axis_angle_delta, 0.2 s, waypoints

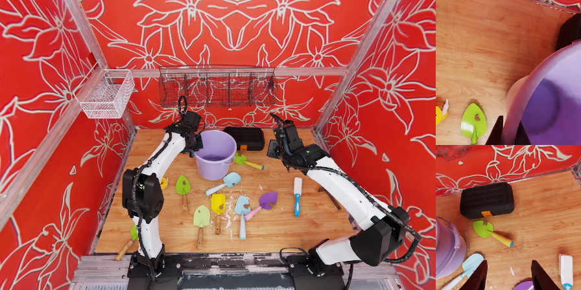R 379 -180 269, 73 -3 -68, -16 -98 -13, 50. L 448 178 191, 46 -1 -89, 18 -98 10, 13. Camera -129 63 894, 64 0 -77, -1 -100 0

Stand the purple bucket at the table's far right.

right position: -0.9 1.6 1.5; rotation: 0.23 0.85 -0.47 6.3
left position: -0.7 -3.4 3.6; rotation: -0.40 -0.50 -0.76 6.7; gripper: 0.0
